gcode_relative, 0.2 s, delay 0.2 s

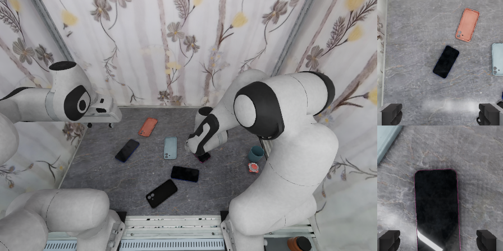R 384 -140 71, -1 0 -100, 56 -83 -1, 78. L 331 309 318, 2 1 -100, 3 -100 -1, 78. Camera -120 -43 875, 63 -3 -78, -1 -100 3

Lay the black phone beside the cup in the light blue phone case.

T1 G91 G1 X0.7 Y1.5 Z-5.8 A0.0 B0.2 C0.8 S77.6
